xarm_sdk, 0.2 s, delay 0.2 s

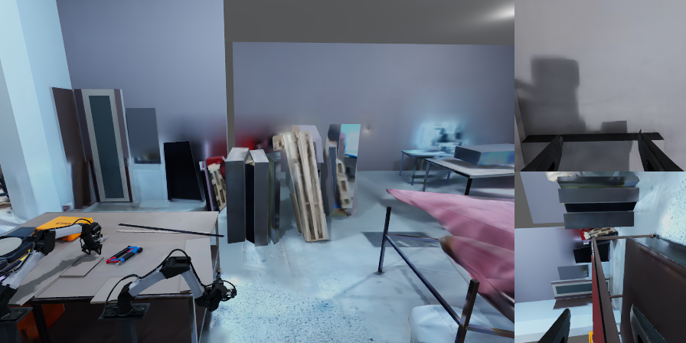R 215 -777 4, 99 -7 -11, -11 4 -99, 54. L 537 172 34, 23 -3 -97, -6 -100 2, 69. Camera -1054 -956 1041, 97 -4 -24, -4 -100 0
right.set_servo_cartesian([215.3, -776.6, 4.4, -96.3, 1.7, -94.4])
right.set_gripper_position(497)
left.set_servo_cartesian([536.7, 172.2, 34.4, 179.1, -13.6, -3.4])
left.set_gripper_position(643)

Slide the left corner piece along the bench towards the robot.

right.set_servo_cartesian([215.3, -776.5, 4.2, -96.3, 1.7, -94.4])
right.set_gripper_position(492)
left.set_servo_cartesian([537.2, 176.0, 28.9, 179.9, -13.5, -3.3])
left.set_gripper_position(646)
